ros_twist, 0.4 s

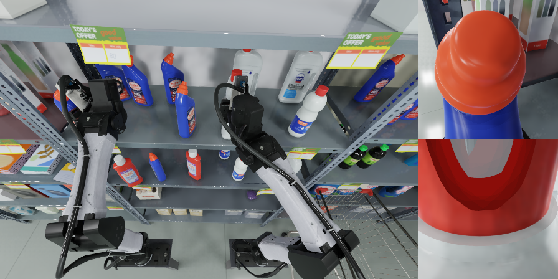R 395 -98 542, 99 2 -11, 2 -100 1, 45. L 345 410 520, 35 91 -22, 93 -36 -2, 40. Camera -70 -11 898, 63 -2 -78, 0 -100 2

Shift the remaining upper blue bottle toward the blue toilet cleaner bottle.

right_twist: {linear: {x: 0.002, y: -0.003, z: 0.057}, angular: {x: 0.00, y: 0.01, z: 0.00}}
right_gripper: {position: 0.000}
left_twist: {linear: {x: 0.006, y: -0.008, z: 0.055}, angular: {x: 0.00, y: 0.02, z: -0.05}}
left_gripper: {position: 0.000}
